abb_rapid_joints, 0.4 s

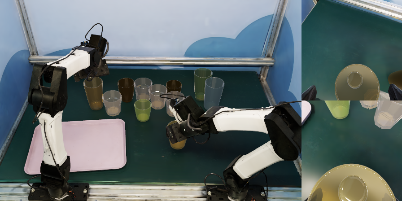R joints 50 63 32 -19 14 15, 219 -111 97, 57 30 -76, 49 -87 2, 81. L joints -15 102 86 -38 -24 -30, 462 254 189, 62 26 -74, 38 -92 0, 98. Camera -622 -20 963, 76 1 -65, 2 -100 0
T_ROB_R: MoveAbsJ [49.6,63.1,31.7,-19.2,14.3,14.5], vmax, fine, tool0;
T_ROB_R: g_MoveTo 81.0;
T_ROB_L: MoveAbsJ [-15.2,102.1,86.4,-38.3,-24.3,-29.6], vmax, fine, tool0;
T_ROB_L: g_MoveTo 97.6;

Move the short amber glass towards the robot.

T_ROB_R: MoveAbsJ [49.5,63.4,29.9,-14.7,12.1,12.7], vmax, fine, tool0;
T_ROB_R: g_MoveTo 74.5;
T_ROB_L: MoveAbsJ [-15.2,102.1,86.4,-38.3,-24.6,-29.8], vmax, fine, tool0;
